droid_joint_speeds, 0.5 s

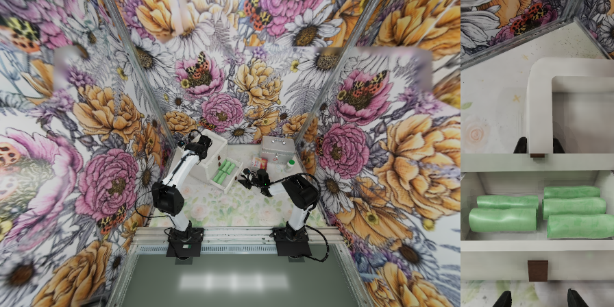R joints 28 106 36 43 -29 -12, 340 -32 71, 46 79 -40, 86 -51 -2, 46. L joints -17 98 97 -69 -44 -71, 387 306 261, 44 59 -68, 85 -51 11, 17. Camera -128 55 901, 65 -1 -76, -1 -100 1

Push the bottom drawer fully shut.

[0.01, 0.07, 0.01, 0.06, 0.01, 0.01, 0.50, 0.00, 0.00, 0.00, 0.00, 0.00, 0.00, 0.97]
